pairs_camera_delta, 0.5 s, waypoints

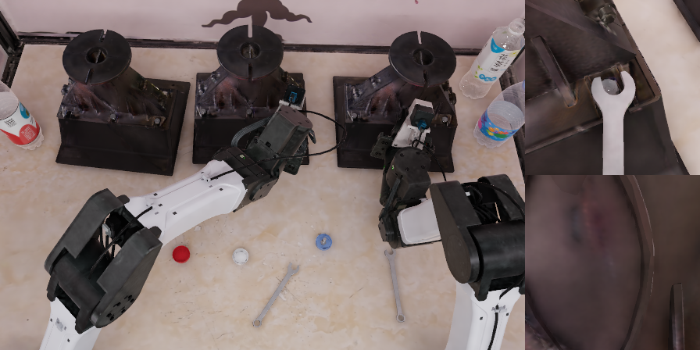R 277 -112 918, 23 -84 49, 97 25 -3, 10. L 42 -76 906, 23 -37 90, 93 36 -9, 8. Camera 873, 2 -43 -90

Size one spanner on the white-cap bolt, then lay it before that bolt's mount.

R: position x=-6 y=+5 z=+12 rotation rx=-1.6 ry=-0.9 rz=-0.1 grip=-10 | L: position x=-2 y=-3 z=+0 rotation rx=-3.1 ry=+0.5 rz=-6.4 grip=-8
